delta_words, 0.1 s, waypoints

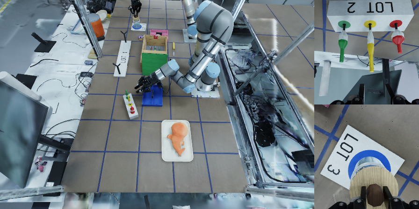R -218 879 1651, -1 100 0, -86 -1 -50, 25. L -116 790 554, -81 49 -31, 36 0 -93, 33. Camera 1014, 3 87 48, 100 -3 0

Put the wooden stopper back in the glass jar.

R right 1 down 5 away 2 tipaway 0 close 25 L right 0 tipaway 0 close 1
